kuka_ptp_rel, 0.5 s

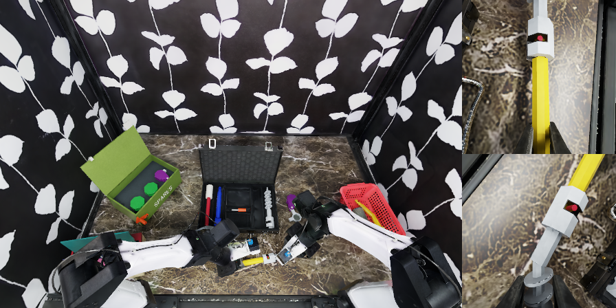R joints 27 80 43 -50 -21 -104, 166 -152 53, -13 35 -93, 78 61 12, 27. L joints -58 81 35 -13 17 15, 125 14 49, 0 -57 -82, -98 -18 13, 16. Camera -114 51 893, 64 -1 -77, 0 -100 1

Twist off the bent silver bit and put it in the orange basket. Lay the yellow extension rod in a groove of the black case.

R: PTP_REL {A1 3.60, A2 -15.64, A3 -4.70, A4 3.26, A5 5.02, A6 2.50}
R: GRIP(0.0)
L: PTP_REL {A1 7.27, A2 3.97, A3 7.58, A4 -11.09, A5 16.36, A6 0.99}
L: GRIP(0.0)
